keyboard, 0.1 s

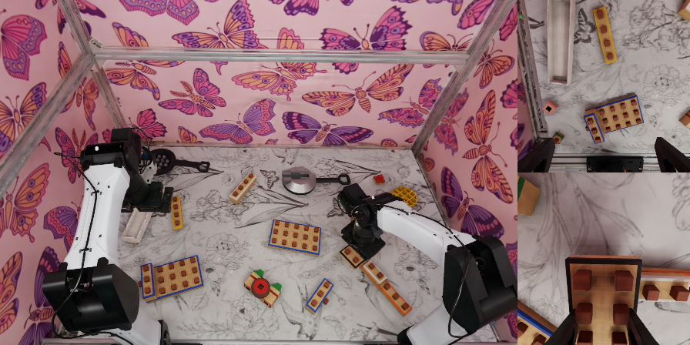R 304 810 385, 16 99 7, 59 -4 -80, 45. L -271 652 418, 0 98 18, 100 0 -1, 95. Camera 879, 1 77 64, 100 -1 0

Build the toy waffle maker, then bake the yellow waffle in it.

R> r1 w1 x15
